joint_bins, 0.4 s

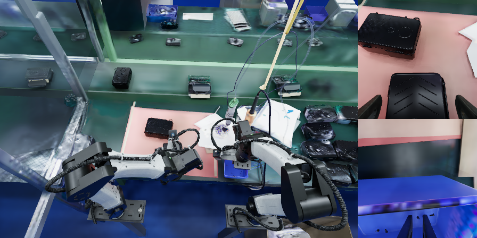R joints 14 77 36 -41 3 -73, 215 -217 16, 14 -2 -99, 99 -6 14, 13. L joints -64 84 39 -23 -45 -60, 230 60 67, 76 8 -65, 9 -100 -1, 93. Camera -164 23 891, 56 2 -83, 5 -100 1

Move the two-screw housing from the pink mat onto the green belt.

129 128 128 128 129 130 15 128 130 126 131 128 127 255
